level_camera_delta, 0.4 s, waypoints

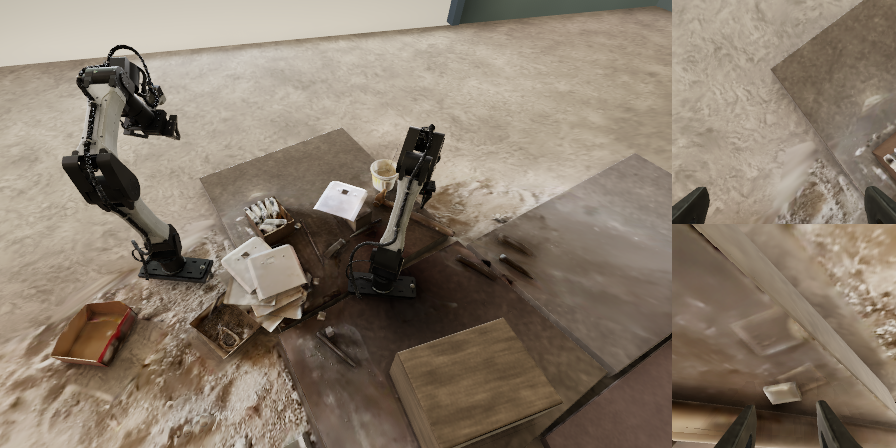R 292 860 845, -4 97 -23, 98 0 -18, 39. L -520 577 854, 3 89 45, 100 0 -7, 94. Camera 887, 0 75 66, 100 0 0

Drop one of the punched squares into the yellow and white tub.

R498514500501503500495
